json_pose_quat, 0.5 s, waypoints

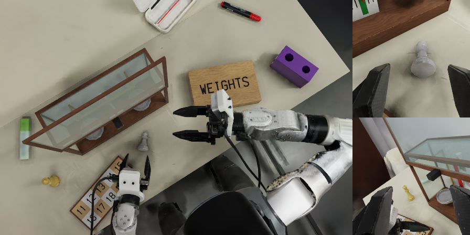R 242 -39 254, 55 84 0, 76 -50 -41, 46. L 249 84 55, 72 -57 -41, -62 -78 0, 47. Camera 151 26 952, 15 -10 -98, -54 -84 0
{"right": {"position": [0.242, -0.039, 0.254], "rotation": [0.461, -0.678, -0.197, -0.538], "gripper": 0.046}, "left": {"position": [0.249, 0.084, 0.055], "rotation": [0.178, 0.792, -0.277, 0.514], "gripper": 0.047}}

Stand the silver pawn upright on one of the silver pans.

{"left": {"position": [0.267, 0.060, 0.018], "rotation": [0.188, 0.794, -0.278, 0.507], "gripper": 0.046}}
